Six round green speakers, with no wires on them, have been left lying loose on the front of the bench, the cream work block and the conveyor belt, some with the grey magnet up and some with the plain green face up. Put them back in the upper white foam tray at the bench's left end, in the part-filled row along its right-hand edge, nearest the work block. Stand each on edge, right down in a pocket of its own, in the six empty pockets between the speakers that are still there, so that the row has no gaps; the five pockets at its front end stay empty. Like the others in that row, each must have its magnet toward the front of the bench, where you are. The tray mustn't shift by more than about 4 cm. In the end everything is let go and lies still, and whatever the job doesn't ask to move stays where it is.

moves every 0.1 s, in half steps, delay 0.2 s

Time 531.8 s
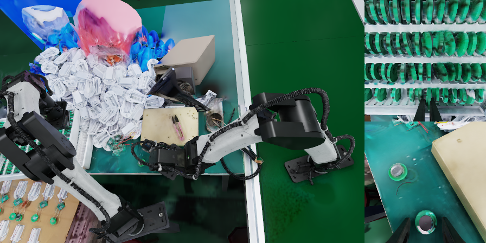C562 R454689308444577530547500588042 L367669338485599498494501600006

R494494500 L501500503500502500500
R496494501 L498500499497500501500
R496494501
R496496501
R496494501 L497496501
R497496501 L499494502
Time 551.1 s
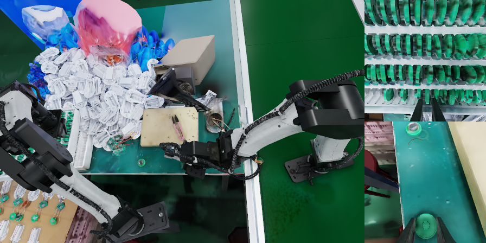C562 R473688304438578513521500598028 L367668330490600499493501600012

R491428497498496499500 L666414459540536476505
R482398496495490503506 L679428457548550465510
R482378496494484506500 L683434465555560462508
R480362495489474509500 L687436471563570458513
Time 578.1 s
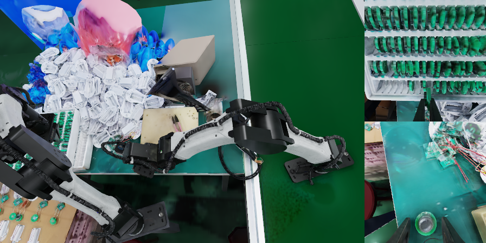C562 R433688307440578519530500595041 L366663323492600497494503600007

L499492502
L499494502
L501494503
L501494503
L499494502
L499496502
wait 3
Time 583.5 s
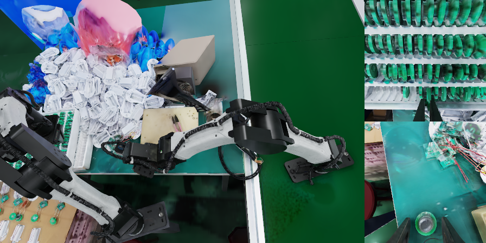C562 R433688307440578519530500595041 L367667324493600498494501600007

L503498516510502497500
L503502516510502497500
L502504518508502496500
L503508516508502496500
L503510516506502496500
L503514516506502494500
L503514516506502494500
L503512516506502496500
L500508513
L499506508504500499500
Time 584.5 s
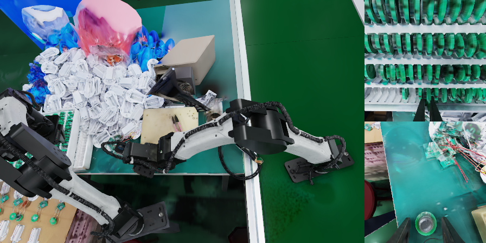C562 R433688307440578519530500595041 L367668324495600498494502600007

L497506503500500500500
L498506499497502501500
L496506499
L496504499
L498504499
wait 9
R500506500 L498502499499500502514
R502512501501500498500 L498502499499500502505
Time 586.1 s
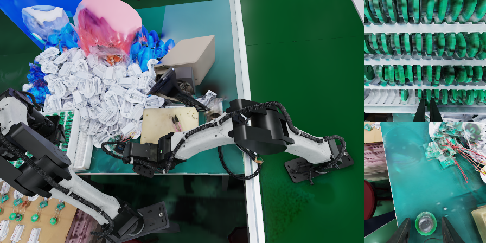C562 R433688307440578519530500595041 L367669324496600498494502600007

R502512501501500498496 L498494499501500503500
R502512501 L499488497
R502510501501500498493 L501478498505498504500
R502512501501500498495 L501468498506500506500
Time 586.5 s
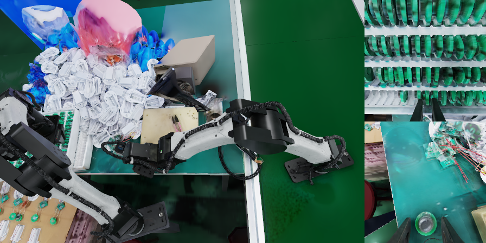C562 R433688307440578519530500595039 L366669324495600498494502600012

R502512501501500498487 L502470501506500506500
R502510501501500498489 L502470501506500506500
R502510501501502498494 L501470498506498506500
R504512501 L501470498506498506500
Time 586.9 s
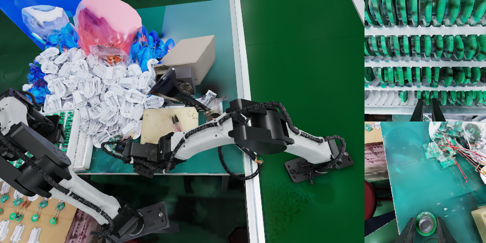C562 R433688307440578519530500595027 L366669324495600498494502600012

R504512501 L501470498506498506500
R503512503 L501472498507500504500
R506502502 L501482498
R508490503 L503494499
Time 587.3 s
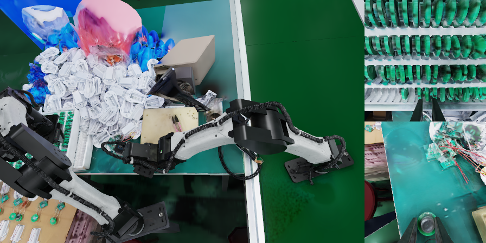C562 R432688307440578518530500595024 L366667324493600500494500600012

R511476504 L515488499
R518464504 L525474496
R530444504 L559456488504516499500
R541424503501500496500 L594442483511536499500
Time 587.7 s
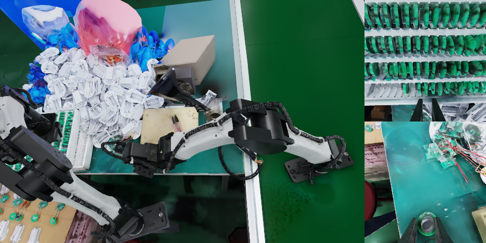C562 R432688307440578518530500595024 L366665325491600501494498600012

R558404503501494496500 L628442478524572504500
R564384505500488500500 L640450480533602507500
R571380501502482501500 L633464488542624512500
R576384500500476500500 L620468507549634519500
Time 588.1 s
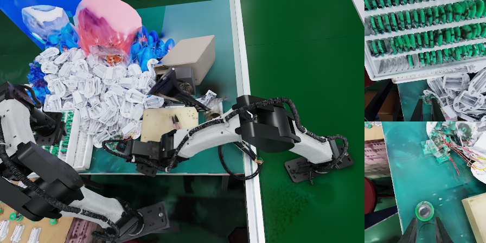C562 R437683307442579518529499596024 L380655320488599510514492599012

R582396500501470498500 L612472519555640525506
R587404498499464497500 L610472525557642530506
R590408495499460497500 L610470525562642536509
R592410491498456499500 L609466526564642541506
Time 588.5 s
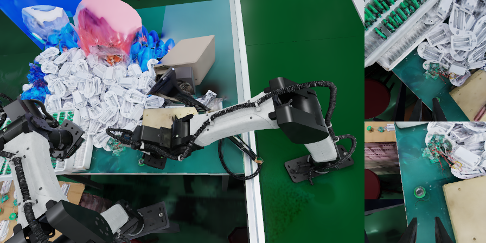C562 R447668309439578515521498598024 L399651314493593536569479569015

R592410489500454500500 L610462525569640545508
R593412487499452502500 L611460521574638548506
R597416488499450502500 L612460517580636550508
R601422490499450504500 L614458513584632552506
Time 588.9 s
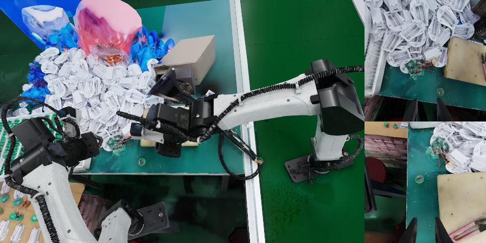C562 R457658310438578506507497600023 L412648313505582557597483516025

R603428490501450504500 L617454510590628554507
R603430488500450506500 L618452506596626554505
R601436488500452506500 L622450501602620554505
R601440488499454508500 L623448497605616550500
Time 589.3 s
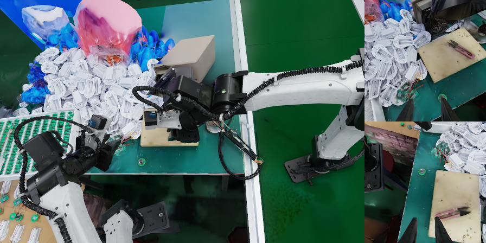C562 R470645313435576495486494599023 L428645314530562573584519449036

R591448487498460506500 L627446494612610549500
R580454481496464505500 L625442492616606545500
R565460476494468504500 L628442489621600541500
R557458475494472504500 L628440489623594537500
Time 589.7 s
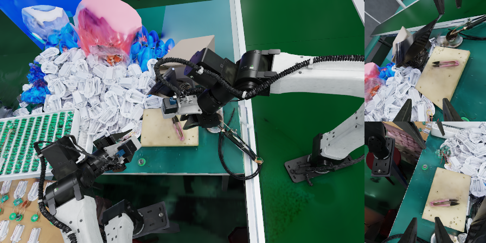C562 R481637317434574488473491596023 L444641313554543572543560433040

R543460474494478506500 L624442489619582530500
R532460473496484507500 L616438495615570522500
R524458474495488509500 L590446503588546513500
R519458475495490509500 L568458517561526506500
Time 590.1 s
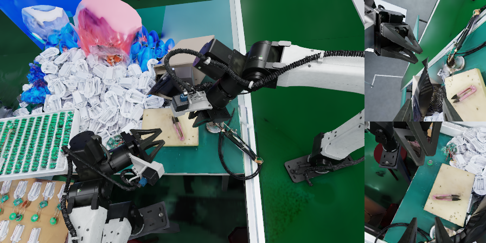C562 R487636317436575482464492593023 L465637311581522555498593464040

R506458470495490509500 L535470520537508502500
R493456466497490509500 L515482518523502501500
R482460466497492509500 L504490514513498500500
R477472467496494507500 L503496510508500501500
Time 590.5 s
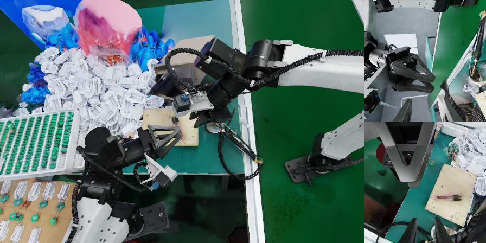C562 R488635317436575480463493592023 L479630310591510541489599500040

R475482473495496503500 L504500508
R472490478 L505500504
R472494482 L503502503
R475496485
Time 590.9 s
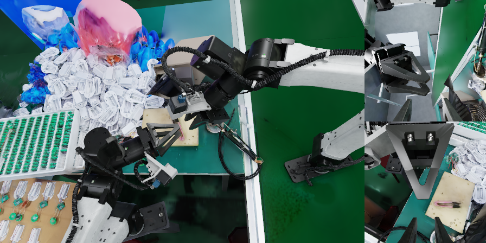C562 R485631313434572478460491591023 L479629311590509543488599505040

R480494489
R482492492
R485494493
R487492496
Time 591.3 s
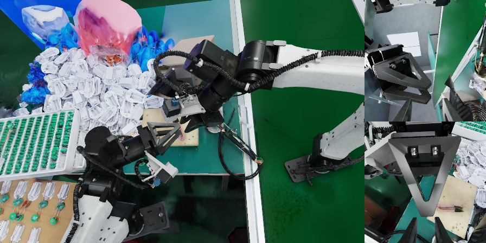C562 R482631311435573477459492591023 L479629312590508543488599506040

R489494496 L501502496
R489494496
R491494497
R491494497
R491494497
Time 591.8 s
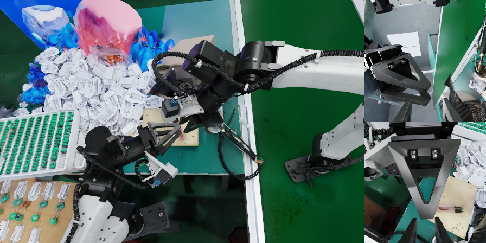C562 R482631311435573477459492591023 L479629312590508543488599505040

R492494497
R496496499
hold
hold
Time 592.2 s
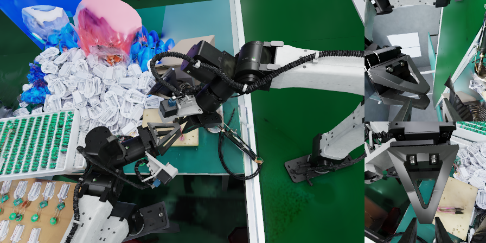C562 R481630311435572477460493591023 L479629312590508542488599506040

hold
L490486505
L482470509
L458444518484486497500
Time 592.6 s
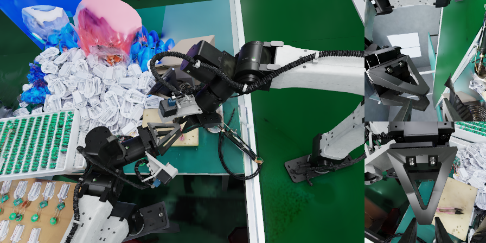C562 R480630311435572477460493591023 L479629312590508542489599506040

L437420525468472495500
L408418524441448488500
L391434516414430479500
R504512506500502500505 L380472504396416471500
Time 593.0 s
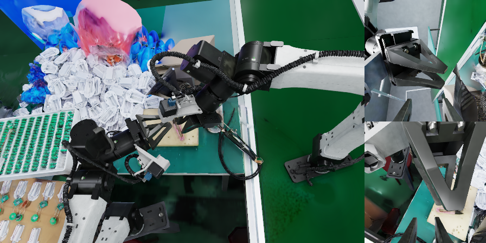C562 R480630311435572477460493591023 L472620316586509550489599500040

R510524514501504498505 L377502496388408464500
R478552509497512495512 L378532486386402455500
R449578502496520492509 L377554484386398451500
R410598493495532490511 L376570479388396445500
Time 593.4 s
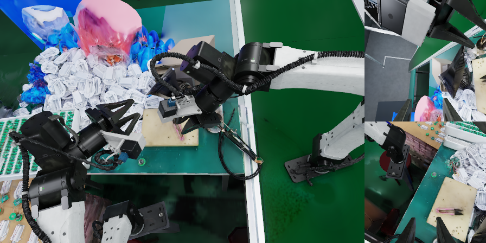C562 R480631311434572478461492592030 L453609318562523575508593464040

R385618484494540487507 L376570473395392443500
R374620487493550489505 L377576465402388441500
R368610496495556496500 L379576457409388444500
R363590506496560505500 L375580451416386444500
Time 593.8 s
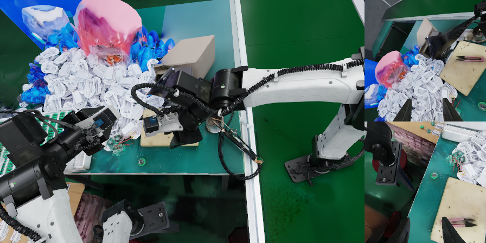C562 R467647307438576483471497596042 L432617318530552580554560441040

R358578513496560511500 L371582450419386445500
R370574521497554514500 L384576450431402453500
R386576525498548512500 L400564453445418462500
R417570527499534510500 L429544461465446478505
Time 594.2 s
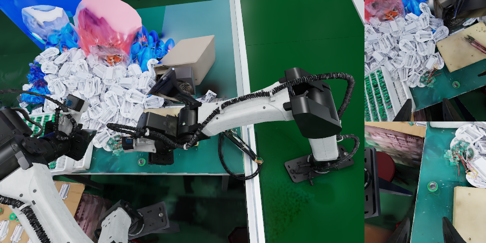C562 R447666304438578497494500600043 L412630313508577563592518466040

R435564524499524508500 L450522468480468489505
R459548520500516506500 L474506476491484497500
R471536516501510504500 L489500483492490497500
R485520514503508505500 L498496487494496498500
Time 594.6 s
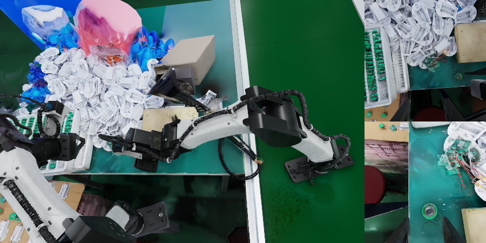C562 R435678306436577505509501600043 L401638310503586551599503489044

R487510513503506505500 L498496487494496498500
R492508512503504503500 L498496487494496498500
R497512509 L498496487494496498500
R499514510 L499496489494496498500
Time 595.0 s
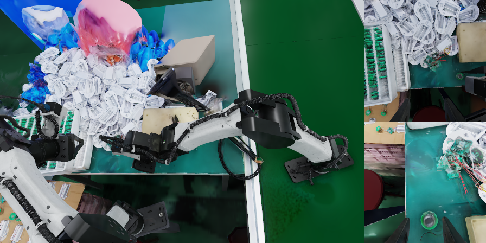C562 R432681307434575506511502599043 L399639309503586551600502491044

R499514510 L501496492
R499514508 L499498496
R502512507
R500506506
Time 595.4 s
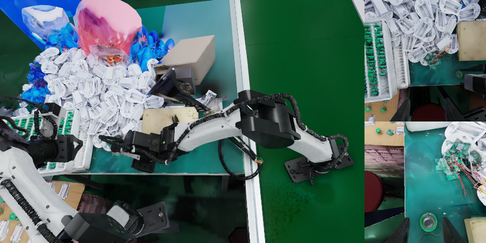C562 R432681307434575507512501599043 L399638308503587549600501492044

R499500504
hold
hold
R499504502
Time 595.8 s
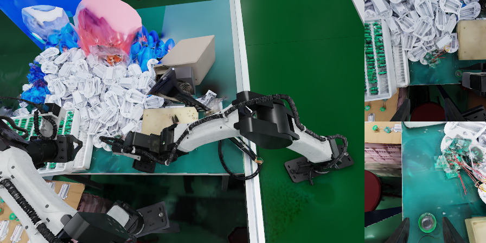C562 R432683307435575508513500599043 L399638307503588548600501493044

R502510501499500497500
R502518501
R504524499499500496500
R504526499499500496500
R505524497500500494500
R504520499
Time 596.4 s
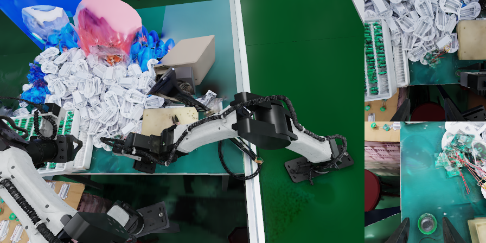C562 R432685307436576508513500599043 L399638307503588548600501493044

R504516499
R504510499
R503504499
R503504499
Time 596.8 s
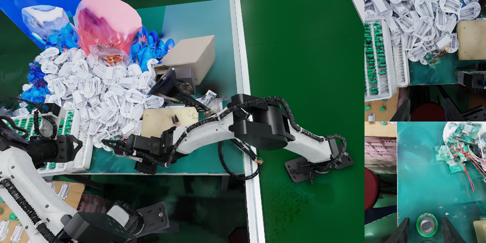C562 R432688308437577508513500599043 L399638307503588548600501493044

R504504501
R504504501
R504504501
R504504499
R504504499
R504504499
R504504499
R504504499
R503504499
R504504499
R504504499
R504504501
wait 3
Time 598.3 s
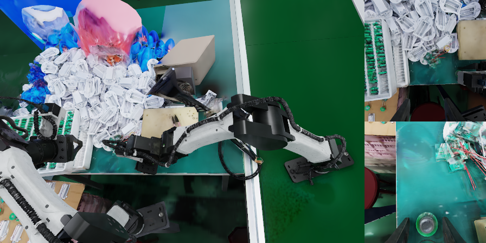C562 R433689308438578508513500599043 L399638307503588548600501493044

R501504498499500497500
R501508498
R500508500499500497494
R502508501499500497494
R501508498
R501508498
R501508498
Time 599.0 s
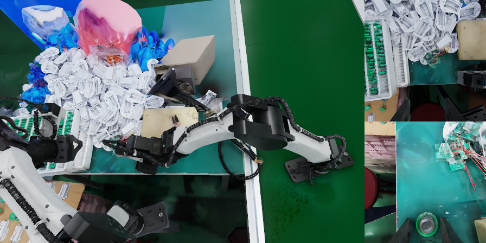C562 R433689308438578508513500599038 L399638307503588548600501493044

R501508498
R501506498499500497495
R501506498499500497495
R501506498
R500506500
R503506499
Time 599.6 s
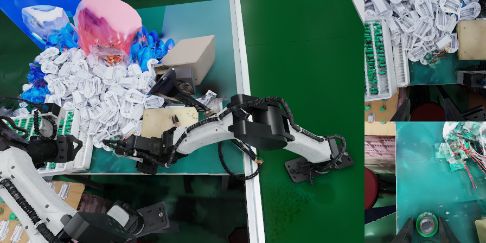C562 R433689307438578508513500599034 L399638307503588548600501493044

R504506499
R504506499501498496489
R504504499501498496489
R506504500501498496494
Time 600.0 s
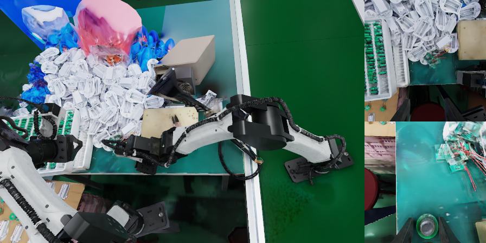C562 R432689307437577508513501599031 L399638307503588548600501493044

R506504500
R506504500
R506504500
R508488501501500498506
R511472499
R530440500
R546406501
R579368504502490501500
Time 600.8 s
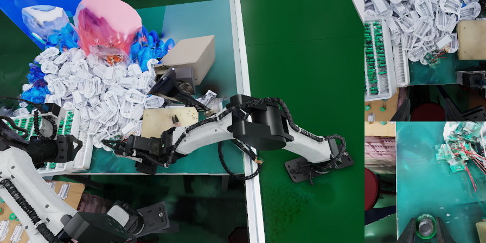C562 R432689307438578508513501599027 L399638307503588548600501493044

R592332502502480507500
R599306502503468516500 L520498503
R600304504501462522500 L540496507502502501500
R611324504502456520500 L574492512521526513500
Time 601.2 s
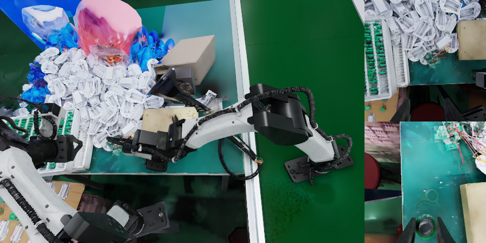C562 R446679307445583505508499600027 L399638307503588548600501493044

R618346502502450518500 L601490513537552527500
R626360501502446518500 L616488514561576540500
R632368503504444520500 L618482525574594548500
R633376507502446524500 L618478532586606552500
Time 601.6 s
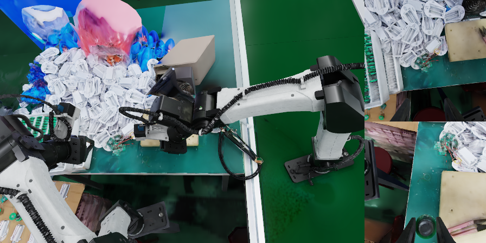C562 R463655310440580496491498600027 L411637308505583555598507480044

R631384506502448524500 L617474533591614554500
R602404497501458522500 L617470529600614555500
R577420486502464518500 L623468525603616556500
R544444477501474515500 L630464515608616556500
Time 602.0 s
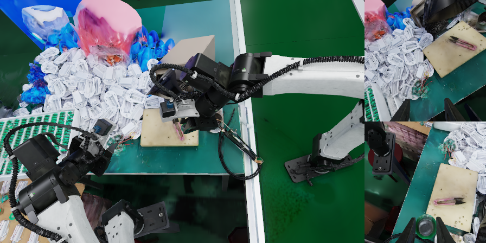C562 R480641316438577486473496596027 L427637309518564574579536450044

R524450479501482517500 L633460507613614553500
R511446485500488519500 L635460499619610549500
R506444489501492522500 L640462492622608544500
R503442491501494522500 L636462491616596537500
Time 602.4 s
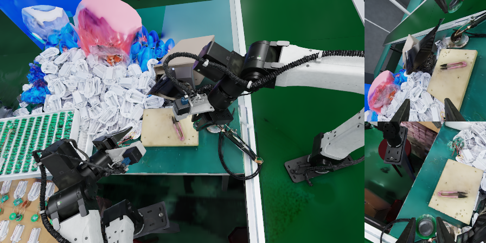C562 R489638316441578478462497592027 L449635312557534575528578444044

R501442490501494522500 L629460493612582530500
R500446494501496522500 L601468502587554519500
R497460495503498516500 L575476510566532512500
R481478494501498509500 L537478515547510505500
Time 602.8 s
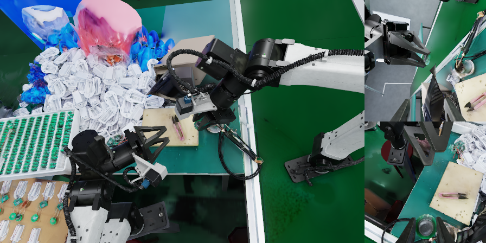C562 R490636315440576477460496592027 L470633311585517551495597476044

R465490490 L514484515533498503500
R456496487 L501492511523494501500
R452510486 L500500506516494501500
R455518489 L501504504514496503500
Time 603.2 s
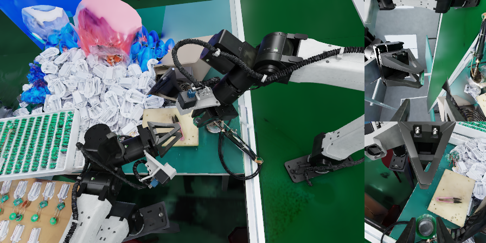C562 R490628314434571477459492591027 L479629311591510540490599499044

R458520492499506496500 L501506504512496502500
R463516498501508496500 L501502503510498501500
R465516499501508496500 L499500502508498501500
R467518504501508496500 L500498500
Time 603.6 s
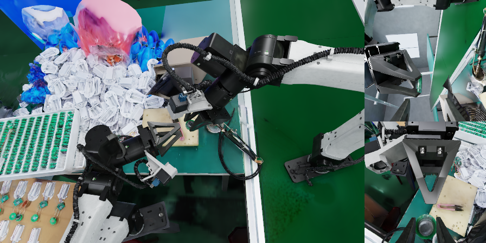C562 R485628311434571474457493590027 L479630312591509541489599502044

R469520504501508496500
R475522506502508494500
R477520505502508494500
R479520506502508494500
